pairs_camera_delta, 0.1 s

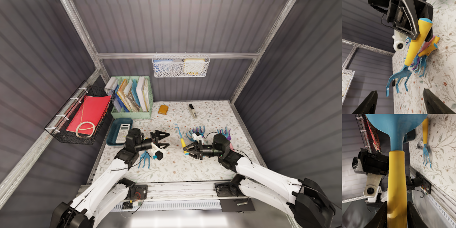R 83 203 606, -98 6 20, 18 73 66, 24. L -22 147 615, 93 -12 34, -3 91 42, 67. Camera 796, -1 -63 -78

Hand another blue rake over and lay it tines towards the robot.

R: position x=-2 y=-17 z=-56 rotation rx=+9.0 ry=-16.7 rz=-0.4 grip=-20 | L: position x=+19 y=+1 z=-37 rotation rx=+23.5 ry=+9.4 rz=+8.4 grip=+1
